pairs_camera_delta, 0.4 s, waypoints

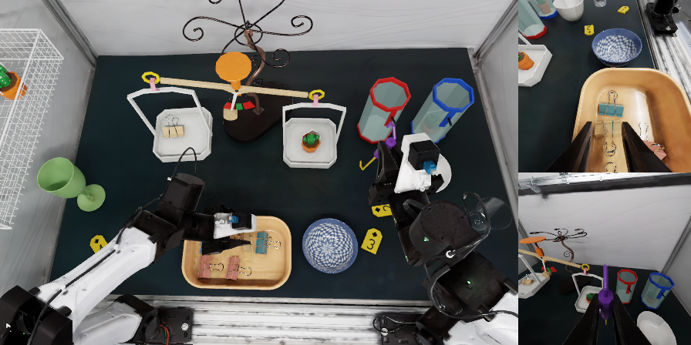R 219 -41 607, -12 -87 47, 99 -14 -1, 14. L -33 137 806, 79 21 57, 1 93 -36, 36. Camera 876, -7 -39 -92

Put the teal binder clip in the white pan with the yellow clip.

R: rotation rx=+0.0 ry=+0.0 rz=+0.0 grip=-14 | L: position x=+16 y=+6 z=-3 rotation rx=-0.9 ry=+2.9 rz=+5.4 grip=+1
